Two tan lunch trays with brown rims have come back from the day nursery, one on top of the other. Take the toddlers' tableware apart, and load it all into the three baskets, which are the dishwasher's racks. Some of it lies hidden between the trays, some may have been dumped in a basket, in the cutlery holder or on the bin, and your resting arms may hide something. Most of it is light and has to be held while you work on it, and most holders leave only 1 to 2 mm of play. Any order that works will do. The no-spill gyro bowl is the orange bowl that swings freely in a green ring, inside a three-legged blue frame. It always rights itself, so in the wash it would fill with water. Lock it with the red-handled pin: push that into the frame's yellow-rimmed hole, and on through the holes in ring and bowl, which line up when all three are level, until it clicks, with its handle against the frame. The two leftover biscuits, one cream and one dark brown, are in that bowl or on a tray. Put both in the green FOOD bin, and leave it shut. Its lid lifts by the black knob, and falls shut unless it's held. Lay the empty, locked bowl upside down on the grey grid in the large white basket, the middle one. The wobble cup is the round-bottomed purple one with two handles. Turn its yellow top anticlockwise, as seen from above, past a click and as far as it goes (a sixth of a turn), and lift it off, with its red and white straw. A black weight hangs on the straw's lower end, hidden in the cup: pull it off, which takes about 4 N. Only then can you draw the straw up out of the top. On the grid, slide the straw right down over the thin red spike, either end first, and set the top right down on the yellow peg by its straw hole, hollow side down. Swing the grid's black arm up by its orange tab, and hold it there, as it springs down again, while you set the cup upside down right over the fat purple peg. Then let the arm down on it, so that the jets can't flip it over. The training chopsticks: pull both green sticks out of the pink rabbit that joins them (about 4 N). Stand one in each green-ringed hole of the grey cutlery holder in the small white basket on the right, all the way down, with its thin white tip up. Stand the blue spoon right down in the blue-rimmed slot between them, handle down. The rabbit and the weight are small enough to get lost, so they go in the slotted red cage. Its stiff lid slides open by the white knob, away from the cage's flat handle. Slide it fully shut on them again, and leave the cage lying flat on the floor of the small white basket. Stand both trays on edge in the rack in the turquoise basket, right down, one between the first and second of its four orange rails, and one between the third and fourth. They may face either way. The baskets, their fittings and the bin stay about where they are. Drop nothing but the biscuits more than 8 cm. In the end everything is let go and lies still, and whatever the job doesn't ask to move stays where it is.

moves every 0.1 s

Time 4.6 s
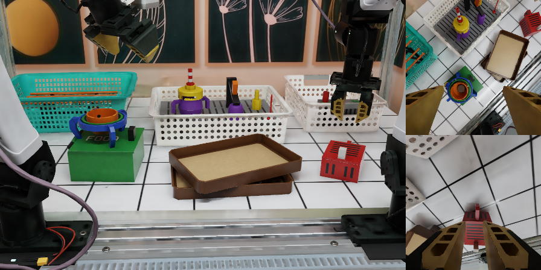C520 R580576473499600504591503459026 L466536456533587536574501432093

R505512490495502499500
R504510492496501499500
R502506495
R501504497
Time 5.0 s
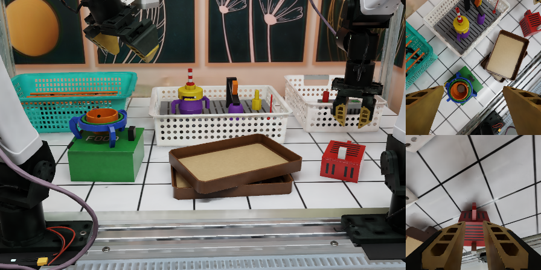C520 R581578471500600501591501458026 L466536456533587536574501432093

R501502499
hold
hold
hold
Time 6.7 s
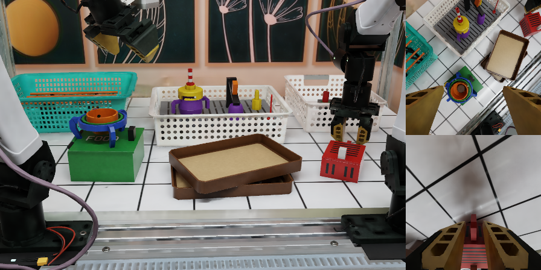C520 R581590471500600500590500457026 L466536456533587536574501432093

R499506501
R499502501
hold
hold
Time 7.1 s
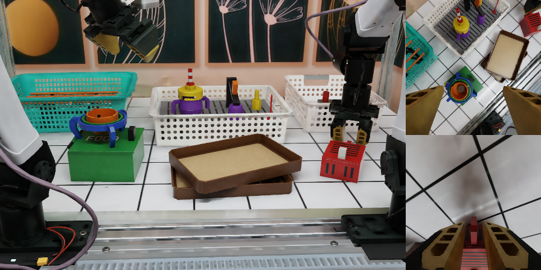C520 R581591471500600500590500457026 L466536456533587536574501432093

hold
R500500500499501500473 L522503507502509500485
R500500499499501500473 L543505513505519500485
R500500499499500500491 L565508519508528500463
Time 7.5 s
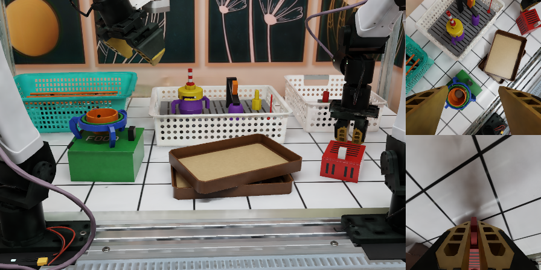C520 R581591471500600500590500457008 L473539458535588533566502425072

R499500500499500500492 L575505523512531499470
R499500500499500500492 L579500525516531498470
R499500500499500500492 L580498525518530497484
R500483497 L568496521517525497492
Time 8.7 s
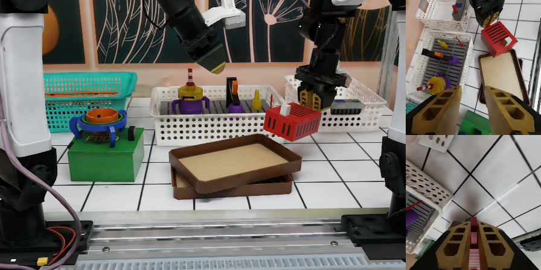C520 R557572476487599504567512426009 L507544467549581531528519406035

R413470514498546524492 L502495502
R426478514497538521492 L501498501
R439484514497530518492
R461487511498519513492
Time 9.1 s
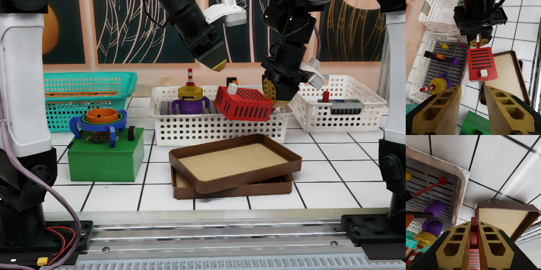C520 R538568478476597507538516409009 L508543467550581531527520406035

R476486509501511510492
R485486508502505508492
R487486507503502507492
R487486506504500507492
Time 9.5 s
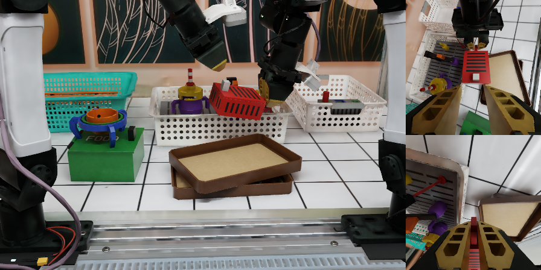C520 R536568479474596507528515405009 L508543467550581532527520406035

R487487505504499507492
R489488505503498506492
R491490503503498505492
R494492502502498503492
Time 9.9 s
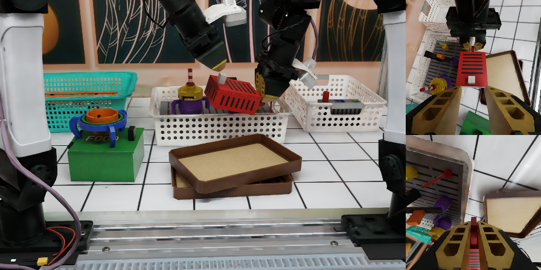C520 R533566480469595510527518405009 L508543467550581532527520406035

R498497499
R500498499
R501498499
R501498499
R501498499
R501498499
R501498499
R501498500
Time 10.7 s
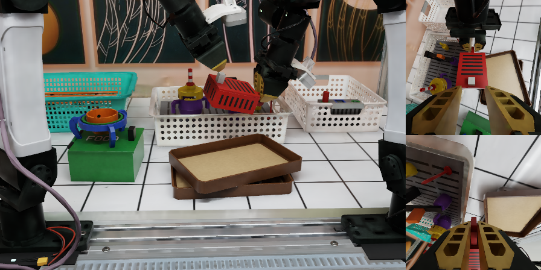C520 R532566480468594509527519406009 L508543467550581532527520406035

R501498499
R501498500
hold
hold
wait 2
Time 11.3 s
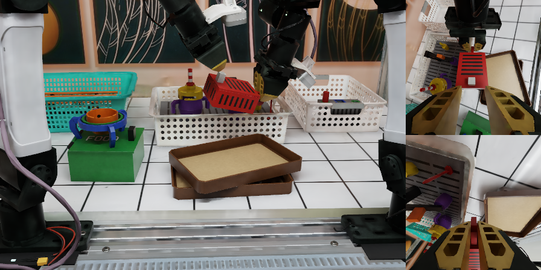C520 R532565480468594510528519406009 L508543467550581532527520406035

hold
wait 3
L502505504501501500500
L503509507502502499500
L504513509503502498500
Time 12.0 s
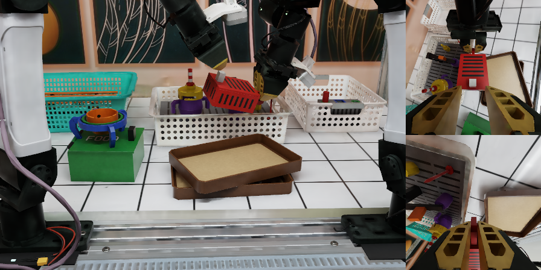C520 R532565480468594510528519406009 L509542468551579533527521406035

L503517509502502499500
L502519506
L503516505
L503516503
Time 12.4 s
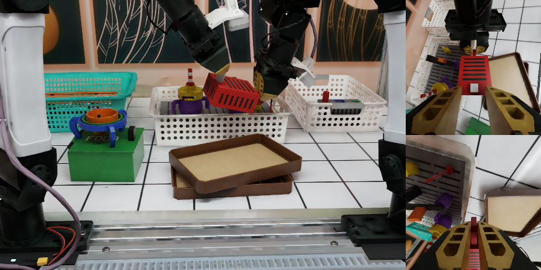C520 R532565480468594510528519406009 L510545470553578534526523406035

L503518503
L502518503
L501516502
L500514501
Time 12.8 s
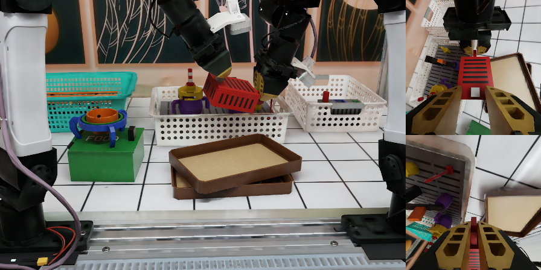C520 R532565480468594510528519406009 L511547471553578534526524406035

L499512499
L498512499498501502500
L498512499497501502500
L498512499497501502500
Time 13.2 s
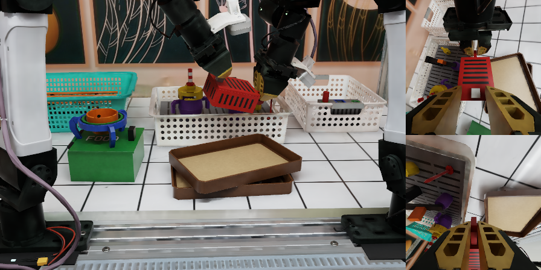C520 R532565480468594510528519406009 L511547471553578534526524406035

L498511498498501502500
L498508498
L499503499
hold
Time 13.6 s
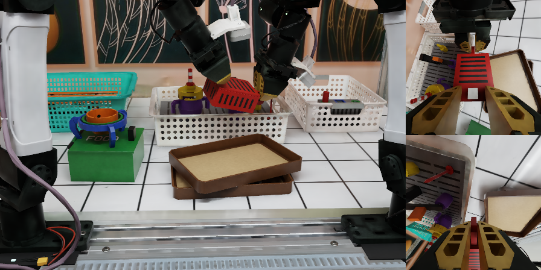C520 R532565480468594510528519406009 L511550471551579533525523406035

hold
hold
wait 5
L500499500500500500471
L500499500500500500471
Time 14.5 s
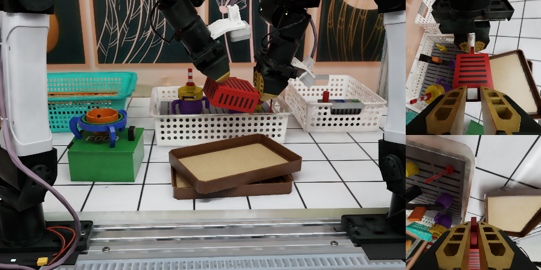C520 R532565480468594510528519406009 L511550470552579533525523406016

L500499500500500500487
L500499500500500500493
L491497497500500500493
L481495495499500500493
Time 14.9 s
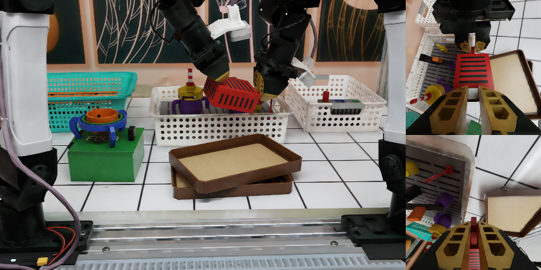C520 R532565480468594510528519406009 L511550471552579533525523406014

L472493491
L464490487
L459489484
L458489484
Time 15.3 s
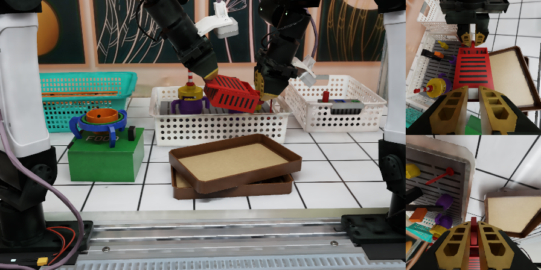C520 R532565481469594511527519406009 L504548469554578532525521405014

L458489483
R499501498 L459489483
R499501499 L459490483500500503490
L459490483
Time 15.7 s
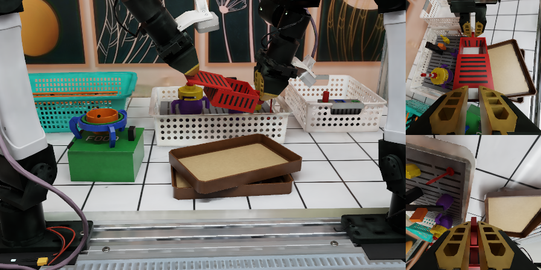C520 R532565481469594511527520406009 L495545466554578531525521405014

L459490484
R499501498 L460490484501499503490
R500501498 L469493487501499503490
R505502498 L475495488501499503490
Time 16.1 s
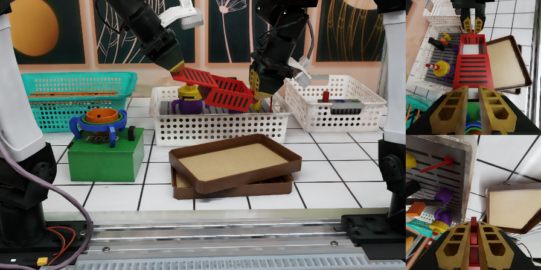C520 R529564480464593509527520406009 L488543464555578531525521405014

R509504500501500496492 L479496490501499504490
R511504501501500495492 L481496490501499504490
R511504501501500495492 L481496490501499504490
R511504501501500495492 L488498493501498504490
R511505501501500495492 L494499494501498504490
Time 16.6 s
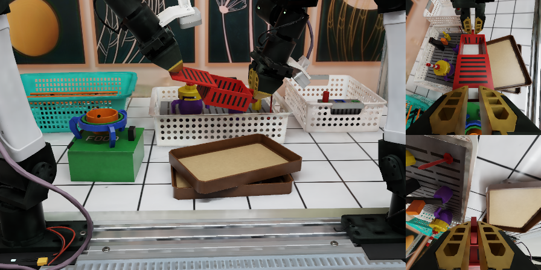C520 R529564480463592509527520406009 L488543464555577531525521405014

R512505501501501494492 L499500496501498504490
R512505501501501494492 L502501497500499503490
R512505501501501494492 L503502499500498503490
R511505501501501495492 L505502499500498503490
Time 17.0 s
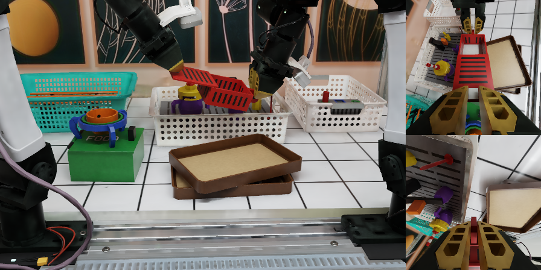C520 R529563480463592510527521406008 L488543464555577532525521405014

R510506500500501495492 L507503500500499503490
R509506500500501495492 L508505501500499503490
R507507499499501496492 L509506502500499504490
R505506499499500496492 L508505502500500504490
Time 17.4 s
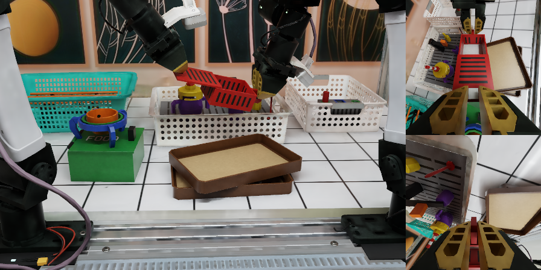C520 R531564480466593511527521406009 L491544464555577532525521406014

R502504499 L505504501500500504490
R500502499 L503502501500500503490
R498502499 L502501501500500503490
R498502499 L502501501501500503490
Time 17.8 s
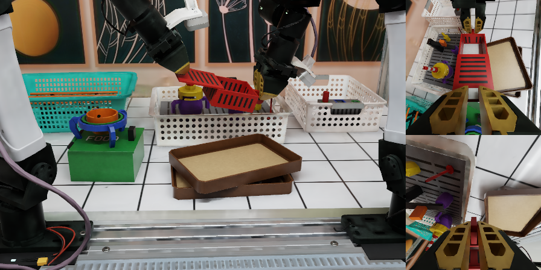C520 R532564480468594511527520406009 L491544464555578532525521405014

R498502499 L502501501501500503490
R497501499 L501500500500500503490
R497501498
R496501498
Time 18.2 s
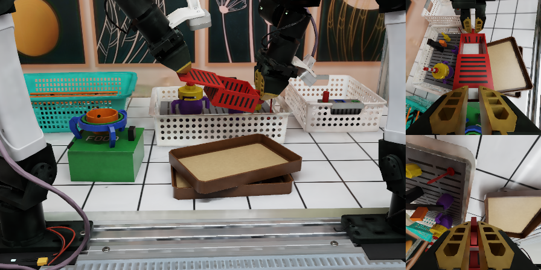C520 R533565481469594512527520406009 L492544464553578532525521406014

R496501498
R496501498 L499502500
R497501499 L499502500
R497501499 L499502500
R497500499
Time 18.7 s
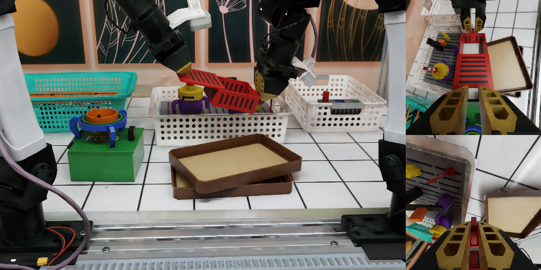C520 R532565481469594511527520406009 L492544464553579532525521406014

R497499499
R498499499
R498498499
R498498499
R498498499
R499499499
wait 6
L500500499501500500517
L500500499501500500517
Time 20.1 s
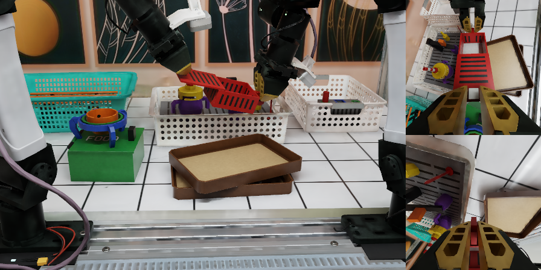C520 R532565480469595510528519406008 L492544464552579531524522405016

L494494497500499500514
R497498504502502502492 L489487495498496498500
R497498505502502502492 L487480494498495497500
R497497505502503502492 L487473494499495496500
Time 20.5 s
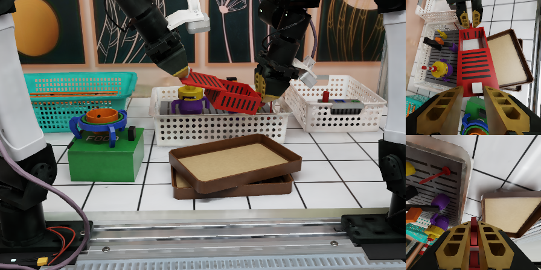C520 R533565479470595508530518406008 L490545463550581530520523405030

R497498505502503502492 L490475496499495495500
R497498505502503502492 L494481497499495494500
R498498505502502502492 L497488498499495494500
R498498504502502502492 L498490498498495494500
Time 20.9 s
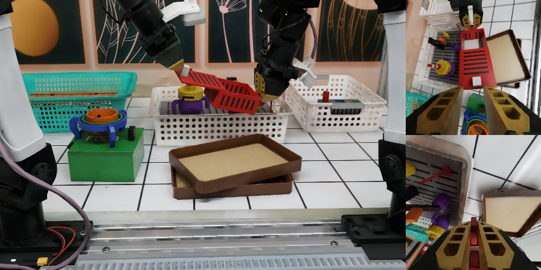C520 R532565479469595509529518406009 L488541462549581531520524405030

R499499503 L498490498498495494500
L498490498498495494500
L500491498499496494500
L502494498498497495500
